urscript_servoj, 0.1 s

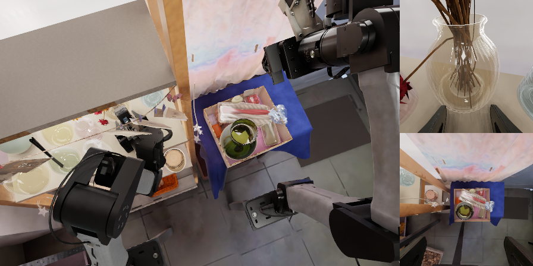R joints -12 77 97 -82 -6 -12, 280 -273 304, 48 0 -88, 2 -100 1, 92. L joints -35 120 32 63 -47 -18, 389 106 23, 92 25 -29, 25 -97 -1, 54. Camera 70 -3 751, 26 -11 -96, -36 -93 1
servoj([-0.2146, 1.3439, 1.6908, -1.4331, -0.1069, -0.2160]) # right
rq_move(0) # right
servoj([-0.6131, 2.0991, 0.5530, 1.0991, -0.8235, -0.3215]) # left
rq_move(106) # left

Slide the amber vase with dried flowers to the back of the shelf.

servoj([-0.3159, 1.3434, 1.5081, -1.3105, -0.1860, -0.4426]) # right
servoj([-0.6550, 2.0460, 0.4666, 1.1174, -0.8494, -0.3402]) # left
rq_move(103) # left
